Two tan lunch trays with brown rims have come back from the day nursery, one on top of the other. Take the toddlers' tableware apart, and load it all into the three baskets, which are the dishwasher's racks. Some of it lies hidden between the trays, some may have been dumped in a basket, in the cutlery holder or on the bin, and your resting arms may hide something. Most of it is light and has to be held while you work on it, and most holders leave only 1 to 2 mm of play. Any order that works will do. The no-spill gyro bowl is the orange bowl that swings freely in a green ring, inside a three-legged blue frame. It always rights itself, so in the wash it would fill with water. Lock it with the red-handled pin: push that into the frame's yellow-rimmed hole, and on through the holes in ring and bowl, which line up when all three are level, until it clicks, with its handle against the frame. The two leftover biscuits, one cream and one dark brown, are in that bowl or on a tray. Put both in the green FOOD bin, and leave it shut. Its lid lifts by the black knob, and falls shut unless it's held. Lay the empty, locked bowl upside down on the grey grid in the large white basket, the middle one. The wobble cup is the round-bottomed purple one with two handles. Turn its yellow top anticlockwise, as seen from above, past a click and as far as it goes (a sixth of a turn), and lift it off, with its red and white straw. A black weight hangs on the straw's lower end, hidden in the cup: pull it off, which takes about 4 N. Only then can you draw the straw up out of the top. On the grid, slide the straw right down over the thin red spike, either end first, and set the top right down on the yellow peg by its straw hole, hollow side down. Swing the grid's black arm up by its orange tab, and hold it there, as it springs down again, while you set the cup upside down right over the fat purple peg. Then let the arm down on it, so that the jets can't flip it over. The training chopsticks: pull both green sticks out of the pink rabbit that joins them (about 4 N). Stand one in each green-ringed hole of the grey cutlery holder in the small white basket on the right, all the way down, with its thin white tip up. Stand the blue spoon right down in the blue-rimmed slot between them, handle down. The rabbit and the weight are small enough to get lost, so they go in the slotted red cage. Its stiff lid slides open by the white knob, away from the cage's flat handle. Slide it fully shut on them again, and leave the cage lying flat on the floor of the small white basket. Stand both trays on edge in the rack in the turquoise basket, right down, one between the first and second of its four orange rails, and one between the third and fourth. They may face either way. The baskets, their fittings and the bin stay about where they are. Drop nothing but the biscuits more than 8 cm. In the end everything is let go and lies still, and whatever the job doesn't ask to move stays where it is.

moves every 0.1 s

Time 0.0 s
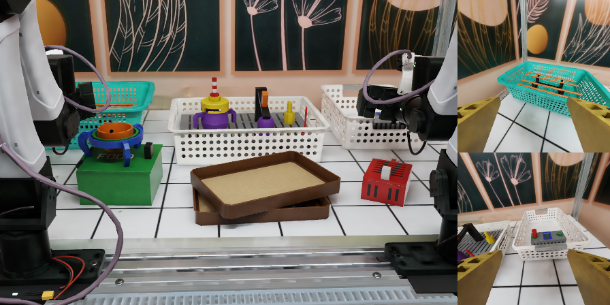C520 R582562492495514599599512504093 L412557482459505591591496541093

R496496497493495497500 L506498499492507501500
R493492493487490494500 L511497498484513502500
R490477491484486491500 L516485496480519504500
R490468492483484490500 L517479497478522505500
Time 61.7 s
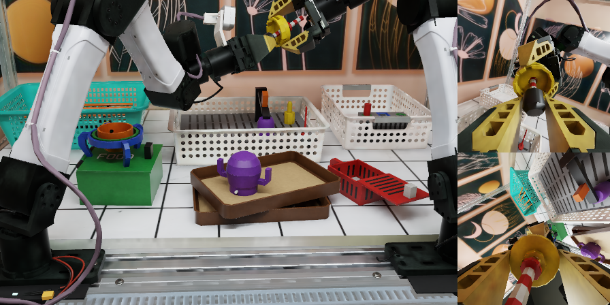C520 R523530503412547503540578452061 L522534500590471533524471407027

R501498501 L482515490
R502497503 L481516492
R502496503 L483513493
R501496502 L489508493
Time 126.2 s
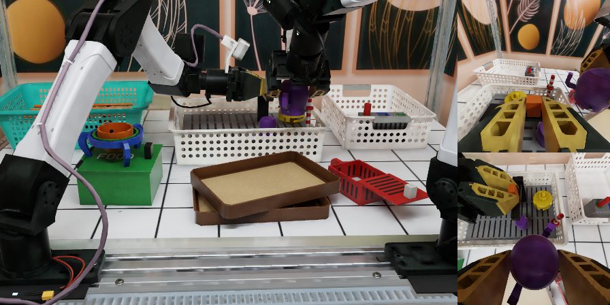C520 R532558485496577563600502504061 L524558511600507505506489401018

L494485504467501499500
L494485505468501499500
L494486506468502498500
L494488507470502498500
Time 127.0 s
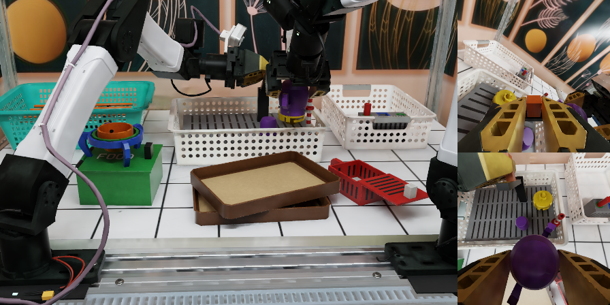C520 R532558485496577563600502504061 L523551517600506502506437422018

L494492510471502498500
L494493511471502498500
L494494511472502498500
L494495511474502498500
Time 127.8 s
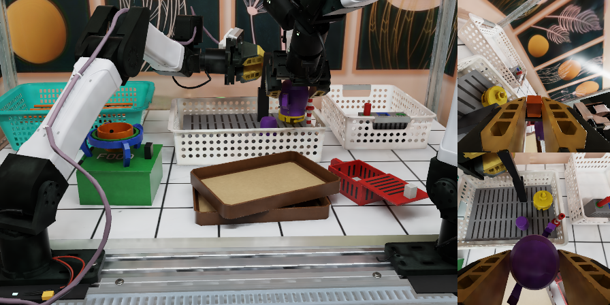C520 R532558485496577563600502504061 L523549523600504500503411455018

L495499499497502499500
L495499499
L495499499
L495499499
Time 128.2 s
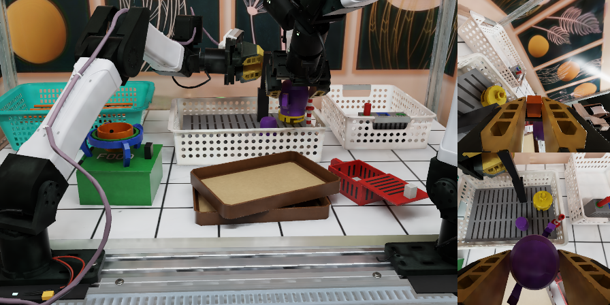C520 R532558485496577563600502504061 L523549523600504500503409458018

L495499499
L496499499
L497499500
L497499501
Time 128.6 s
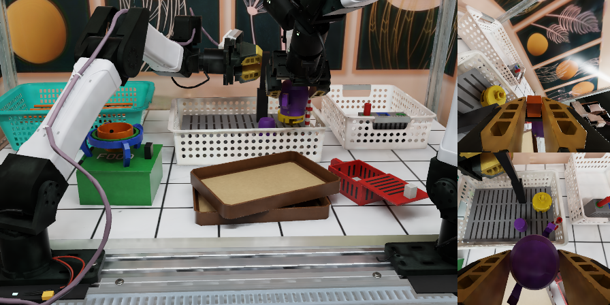C520 R532558485496577563600502504061 L522549522600503497502409459018

L498500502
L498499502
L499499502
L499499502
L499500502
L499499502
L499499502
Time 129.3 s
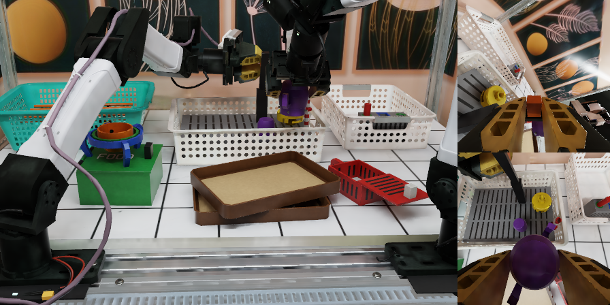C520 R532558485496577563600502504061 L522549522600503497501409458018

hold
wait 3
R492502512
R484503525
R479503531
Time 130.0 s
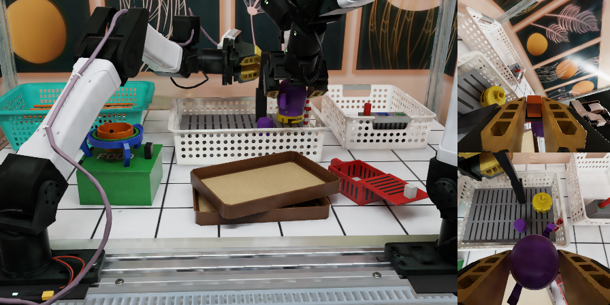C520 R530559487496578563600501504061 L522549522600503497501409458018

R476503537
R478501534
R480499533
R482500529
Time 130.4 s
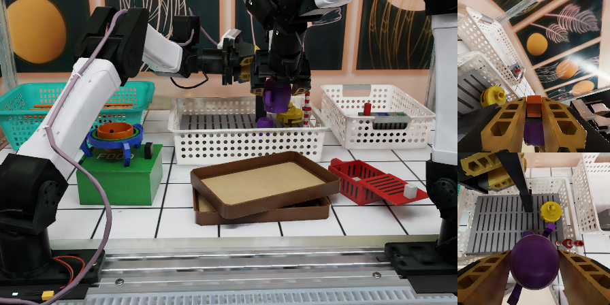C520 R524559496496578563600502504061 L521549522600503497501410457018

R485501524
R490502518
R493506514
R494508512
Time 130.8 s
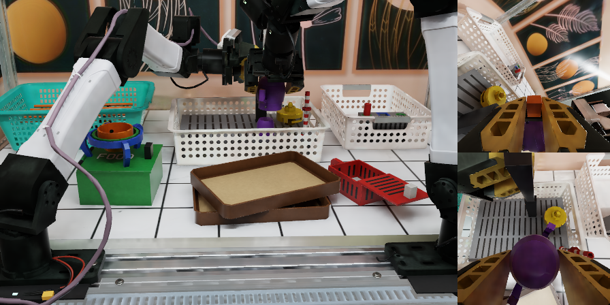C520 R522560499496578563600502504061 L521549522600503497501410457018

R494510513
R493511514
R492510515
R491510516
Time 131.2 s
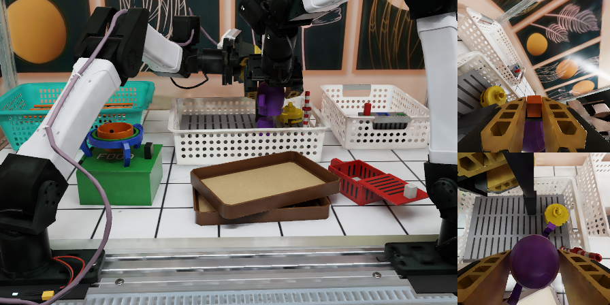C520 R521563499497579562600500504061 L521549522600503497501410457018

R492507515
R492504514503500501490
R493502513
R494502513
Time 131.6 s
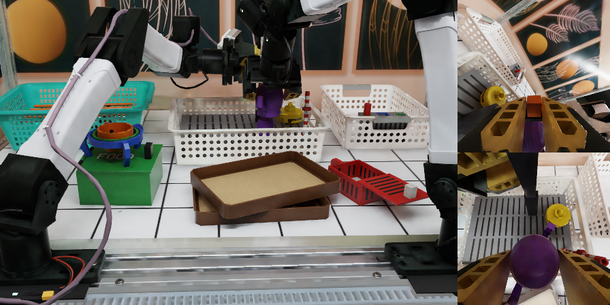C520 R521563500497579562600501504061 L521549522600503497501410457018

R494503512
R494503512
R495501511
R497497509
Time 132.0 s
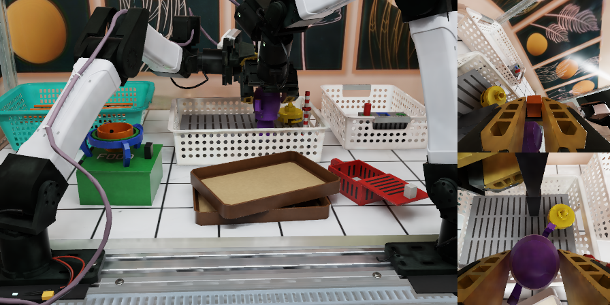C520 R520565501497578562600501504061 L521549522600503497501410457018

R499494506
R500495503
hold
hold
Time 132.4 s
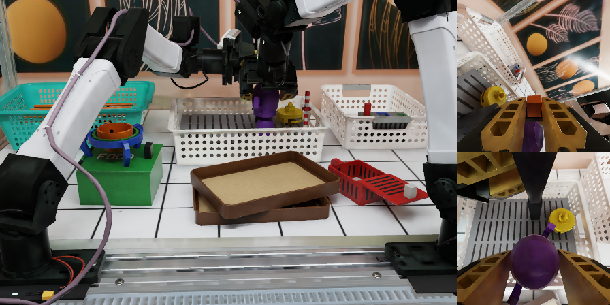C520 R519564503496577563600502504061 L521549522600503497501410457018

hold
R501503500
R501506500499501499490
R501507500
R501507500
R501507500498500499490
R501508500
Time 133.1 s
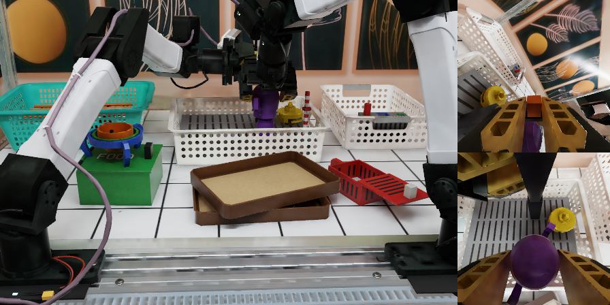C520 R519565503496578563600501504061 L521549522600503497501410457018

R501510500498501498490
R500510500
R500511500497500498490
R500511500498500498490
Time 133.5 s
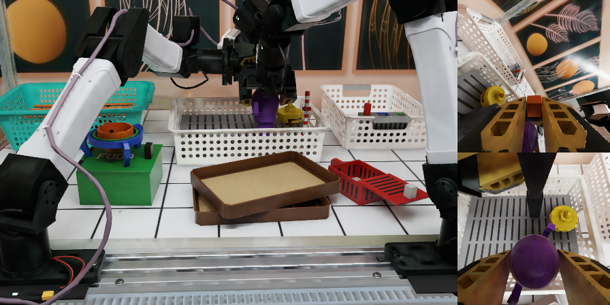C520 R519567503497578562600500504061 L521549522600503497501410457018

R501509499
R501510499
R501512499
R502515498499500500490
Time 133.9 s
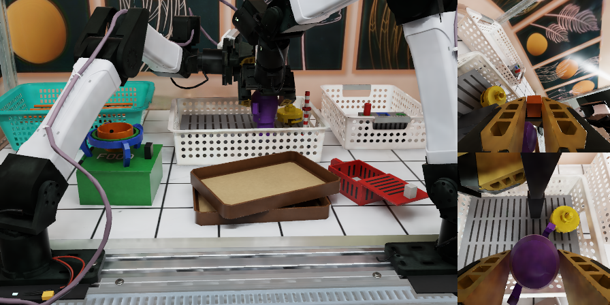C520 R519568504497578562600500504061 L521549522600503497501410457018

R503518497499500500490
R503521496
R502522496500500501490
R500500500500500500490
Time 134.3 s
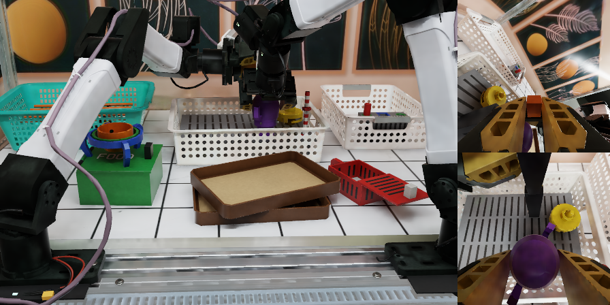C520 R519570504498578563600500504061 L521549522600503497501410457018

R500500500
R500498500
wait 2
R500503500
R500506500
R500509500
R500512500
R500515500
R500518500
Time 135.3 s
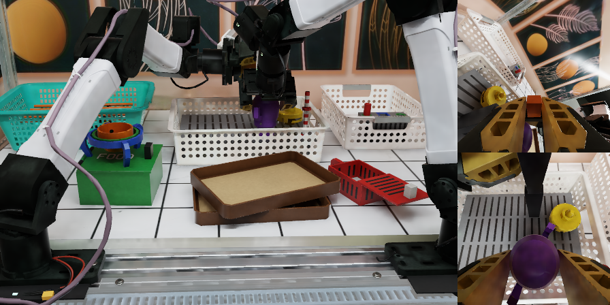C520 R519570504498578563600500504061 L521549523600503497501410457018

R500520499
R500521499
R500518499
R500515499
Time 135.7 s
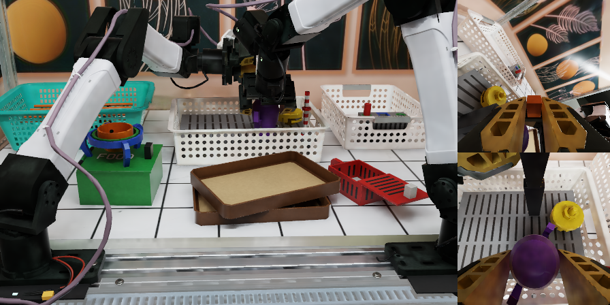C520 R519572504498578563600499504061 L521549523600503498502410457018

R500513499
R500513499
R500513499
R500511499
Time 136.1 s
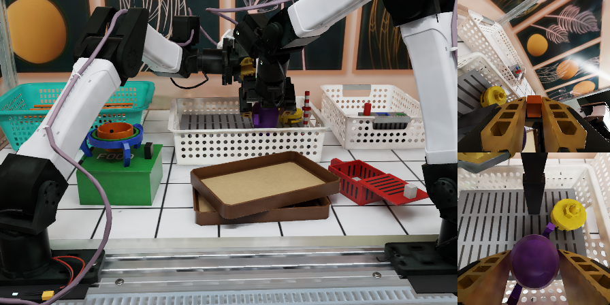C520 R519574504498578563600499504061 L521549523600503498502410457018

R500507499
R500503499
hold
hold
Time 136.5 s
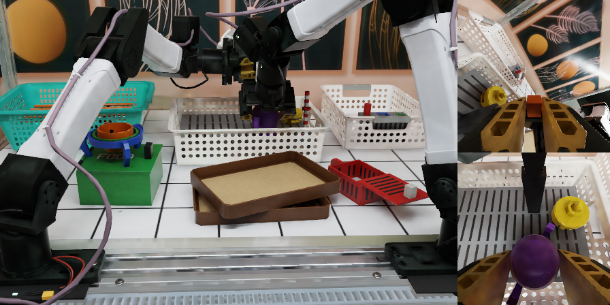C520 R519576504498578563600499504061 L521549523600503498502410457018

R500500499500500500514
R500500499500500500513
R501493490499500500510
R503488479497500498500
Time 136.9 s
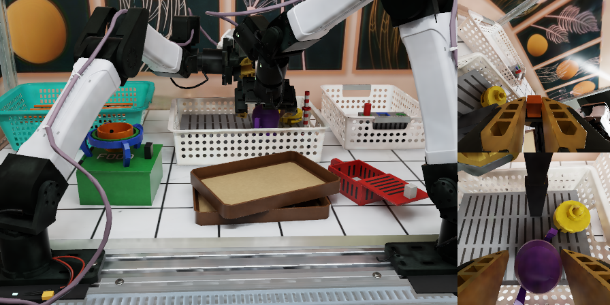C520 R518575505496576565600501504073 L521549523600503498502410457018

R504480471496500497500
R506471466497500497500
R512463461497500497500
R520462459497500497500
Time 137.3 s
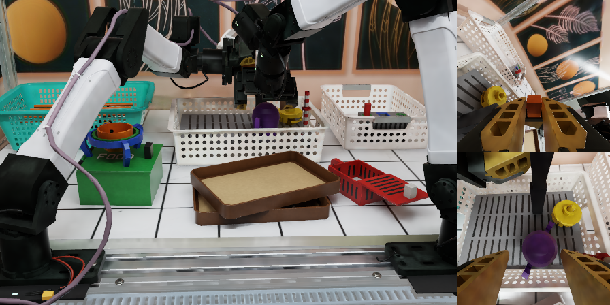C520 R518567499495576565600503505073 L521549523600503498502410457018

R529469461497501496500
R532475464496501495500
R525487472496501495500
R518494479495500495500
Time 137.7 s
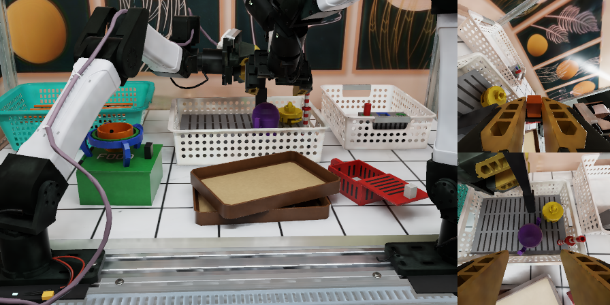C520 R523559493494575566600504504073 L521549523600503498502410457018

R513501483495500495500
R511501484495500495500
R510501485496500495500
R510500485496500495500
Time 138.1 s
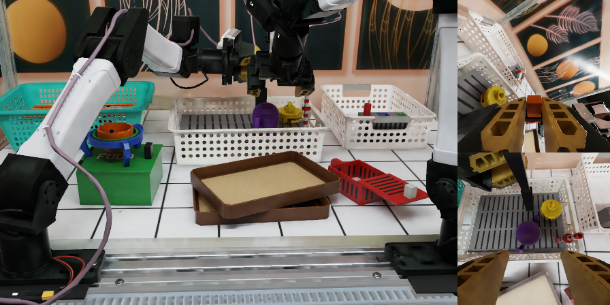C520 R525559492496576564600502504073 L521549523600503498502410457018

R509499487497500496500
R507498491498500497500
R504499494
R501502496
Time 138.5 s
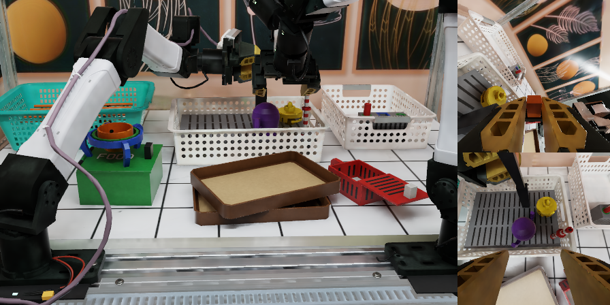C520 R527558490498577563600500503073 L521549523600503498502410457018

R500502498
hold
hold
hold
L501502495509500501500
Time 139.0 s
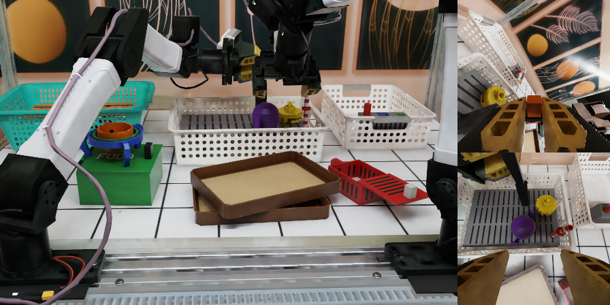C520 R527559489498578563600499504073 L521549523600503498502410456018

L502503490518500501500
L502504486525500502500
L501505486528500501500
L502506487529500501500
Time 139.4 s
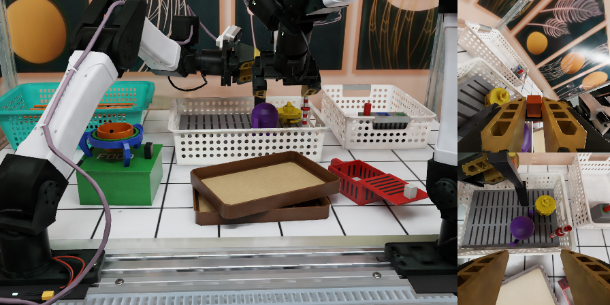C520 R527559489498578563600499504073 L521550519600505499504420440018

L503507487530500501500
L503508487531500501500
L504509488532500501500
L504510489532500501500
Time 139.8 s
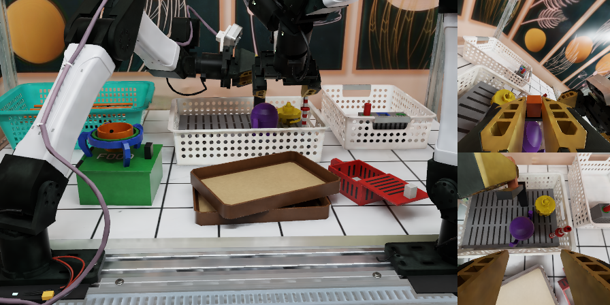C520 R527559489498578563600499504073 L521552515600507501505439421018

L504511489532500501500
L504512490532500501500
L504512491532500500500
L504513492532500500500
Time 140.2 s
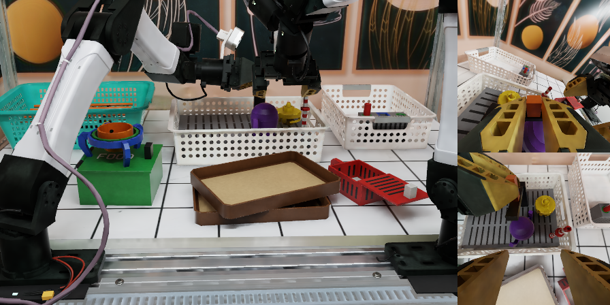C520 R527559489498578563600499504073 L521555512600508503506462408018

L504513492533500500500
L503514493531500500500
L503514494528500500500
L503510496521500500500
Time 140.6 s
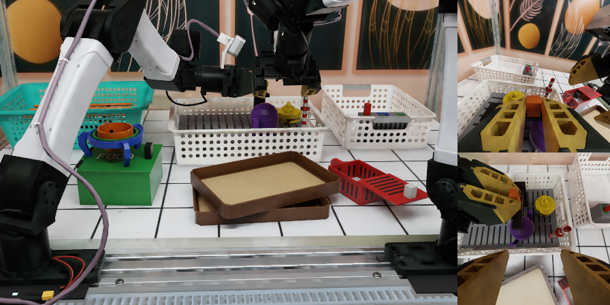C520 R527559489498578563600499504073 L521558510600509505506486401018

L503507498514500500500
L503504499509500500500
L503503500506500499500
L503503500505500499500
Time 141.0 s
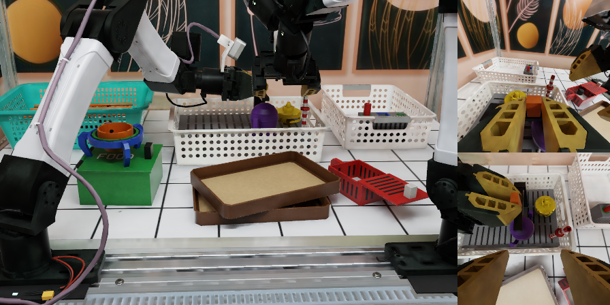C520 R527559489498578563600499504073 L521559509600509505505491401018

L503502500505500499500
L503502500505500499500
L503502500504500499500
L503501501
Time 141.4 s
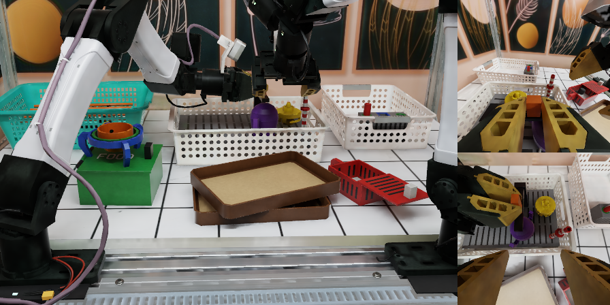C520 R527559489498578563600499504073 L521559509600508505506493400018

L503501501
L503501500
L503501500
L502501501
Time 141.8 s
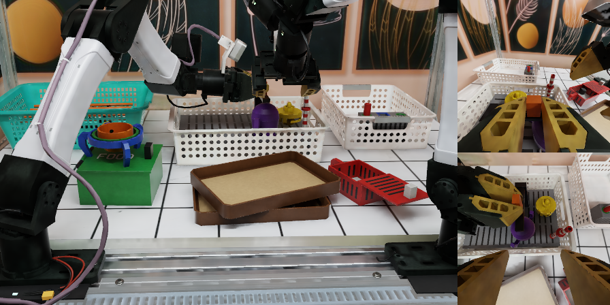C520 R527559489498578563600499504073 L522559509600508505506494400018

hold
hold
hold
hold
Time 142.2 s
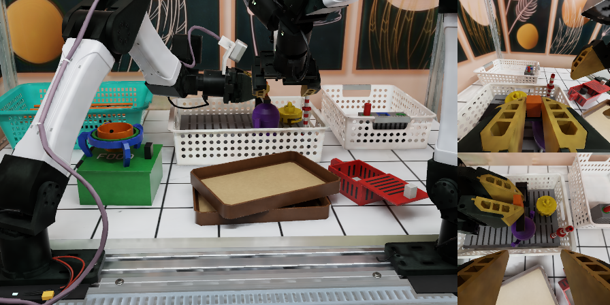C520 R527559489498578563600499504073 L522559509600508505506496400018

hold
hold
R517494504494502498500 L500499500499500500514
R534487509488504497500 L500498500499500500514
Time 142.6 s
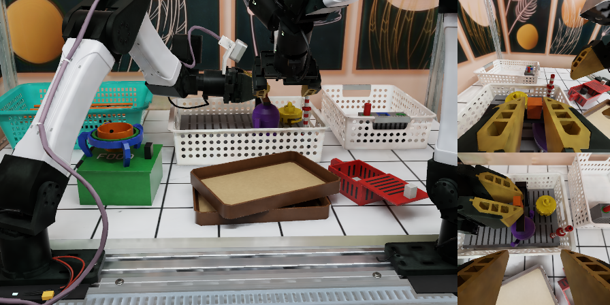C520 R527559489498578563600499504073 L522559509600507505506496400022

R552480518483508499482 L486498500499500500510
R562477525481511502482 L472499500
R565496524476508500477 L461502493493498504500
R563513521472503498485 L452503486488495507500
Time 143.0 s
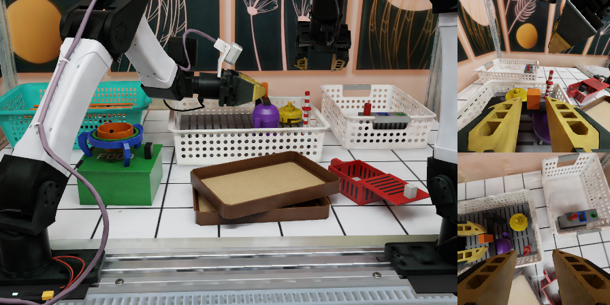C520 R550548503506585553599501487046 L518562509599508506506495400031

R559529518469495496482 L460505463480486519496
R556537517469489496489 L474505442474479531500
R552539515472486500495 L481510423479476543493
R548538516474484505500 L483520413485478551495
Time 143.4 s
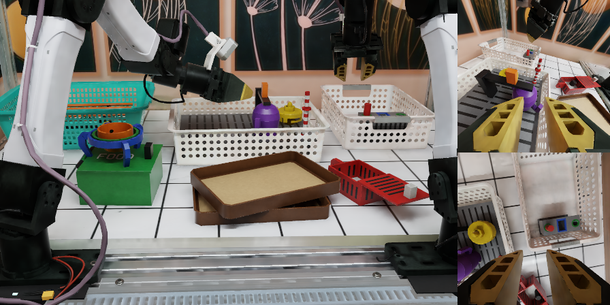C520 R571558514509594532599494489032 L512559493592533519525485405025

R537531511480486507500 L475544412488483557500
R526525507485488508500 L464564417488486561500
R509516496489491507500 L458570434489489555500
R498508493492493506500 L455564446490492547500
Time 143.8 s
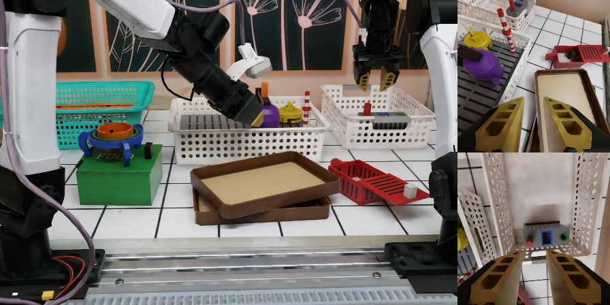C520 R582564519504597523600496497032 L513569469566572523537495407024

R493505491493495505500 L457543466493493533500
R493504492494496504500 L463523480495494521500
R494505493494497504500 L470512488496495513500
R494505494494498504500 L474508489496497509500
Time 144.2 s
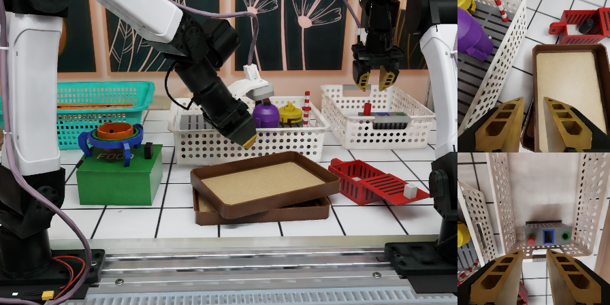C520 R581564519502598521600498500032 L508576465552582524541501409024

R495505494495499503500 L477506488496497508500
R497505495496499502500 L479505487496498507500
R499503496 L482504488496498506500
R500502498 L487502491497499504500
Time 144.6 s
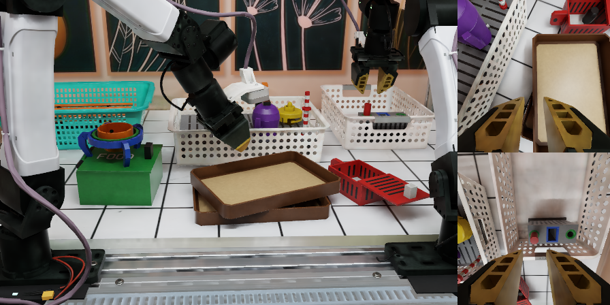C520 R580565517499599517600500501032 L505577463548585523542501409024

L492502495498499503500
L495503497
L497502499
hold
